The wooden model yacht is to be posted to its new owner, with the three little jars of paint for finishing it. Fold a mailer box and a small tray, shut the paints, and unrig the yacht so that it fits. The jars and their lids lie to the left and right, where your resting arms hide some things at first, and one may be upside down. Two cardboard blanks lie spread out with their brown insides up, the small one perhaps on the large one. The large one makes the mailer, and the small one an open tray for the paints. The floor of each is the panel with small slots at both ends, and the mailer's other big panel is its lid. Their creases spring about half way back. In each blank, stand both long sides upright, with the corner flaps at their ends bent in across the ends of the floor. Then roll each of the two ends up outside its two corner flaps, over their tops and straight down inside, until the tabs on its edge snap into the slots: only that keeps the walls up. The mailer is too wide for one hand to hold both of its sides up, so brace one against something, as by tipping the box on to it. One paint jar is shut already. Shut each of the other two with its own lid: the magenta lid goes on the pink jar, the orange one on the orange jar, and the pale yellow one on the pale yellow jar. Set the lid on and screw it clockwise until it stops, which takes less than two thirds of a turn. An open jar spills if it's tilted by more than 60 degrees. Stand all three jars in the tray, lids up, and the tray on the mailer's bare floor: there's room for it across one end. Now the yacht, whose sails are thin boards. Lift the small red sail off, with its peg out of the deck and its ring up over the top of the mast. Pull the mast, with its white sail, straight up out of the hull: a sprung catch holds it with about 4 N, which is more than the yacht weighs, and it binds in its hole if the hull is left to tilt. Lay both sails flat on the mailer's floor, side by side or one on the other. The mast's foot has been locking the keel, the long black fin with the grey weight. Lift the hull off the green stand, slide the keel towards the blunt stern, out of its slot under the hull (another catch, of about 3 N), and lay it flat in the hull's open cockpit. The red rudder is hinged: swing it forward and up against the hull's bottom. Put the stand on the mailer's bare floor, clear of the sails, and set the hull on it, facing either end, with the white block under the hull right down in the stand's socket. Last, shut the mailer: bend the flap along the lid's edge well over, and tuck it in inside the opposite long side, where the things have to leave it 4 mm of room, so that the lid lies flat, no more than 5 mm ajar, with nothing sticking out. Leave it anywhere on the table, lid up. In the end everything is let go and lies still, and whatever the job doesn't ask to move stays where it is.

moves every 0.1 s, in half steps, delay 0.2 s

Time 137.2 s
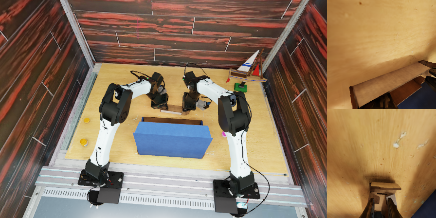C557 R530716391478597504493502400020 L507720394553584494584447495000

R518454497522418502500 L481554481491500515500
R510478495530378498500 L481554481491500517500
R502494494536356495500 L481554481491500515500
R502494496538348495500 L481554483491500515500
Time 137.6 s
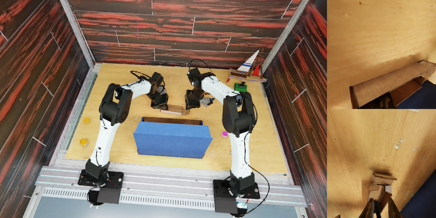C557 R533710390475597504511507401021 L507720394553584494584447495000

R502494498540342495500 L479554484491498515500
R502494498542340493500 L481554481491500517500
R502494498542338495500 L481554481491500515500
R500494500532382496500 L481554483491500515500
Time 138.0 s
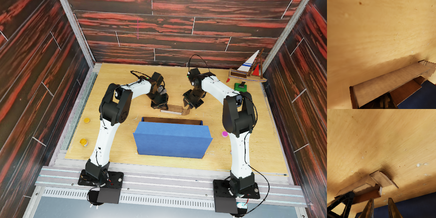C557 R534710389475597503572521434021 L507720394553584494584447495000

R500494500520424498500 L479554484491498515500
R500494500512460499500 L481554481491500515500
R500494500506478500500 L481554481491500515500
R500494500504488502500 L481554481491500517500
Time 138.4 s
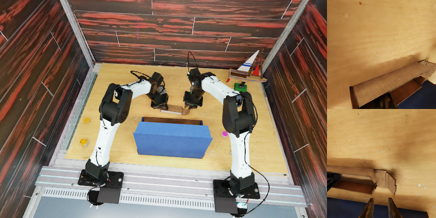C557 R534710389475597502595525483021 L507720394553584494584447495000

R500494502504492502500 L481554481491500517500
R500494502502494502500 L481554483491500515500
R500494502 L479554484491498515500
R500494502 L479554484491498515500
